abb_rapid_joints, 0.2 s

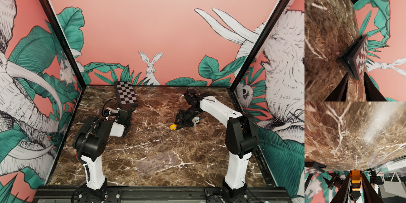R joints 21 113 90 -64 -32 96, 329 -85 106, -14 52 -84, -97 -25 1, 25. L joints -18 109 48 35 -30 -84, 474 241 81, 88 25 -40, 45 -23 86, 33. Camera -124 67 878, 64 -1 -77, 0 -100 2
T_ROB_R: MoveAbsJ [20.9,113.4,90.5,-64.1,-32.4,96.5], vmax, fine, tool0;
T_ROB_R: g_MoveTo 25.5;
T_ROB_L: MoveAbsJ [-17.5,109.2,47.6,34.6,-30.2,-84.4], vmax, fine, tool0;
T_ROB_L: g_MoveTo 33.2;

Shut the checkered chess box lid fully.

T_ROB_R: g_MoveTo 21.0;
T_ROB_L: MoveAbsJ [-15.1,106.2,51.7,22.6,-23.8,-70.1], vmax, fine, tool0;
T_ROB_L: g_MoveTo 25.0;
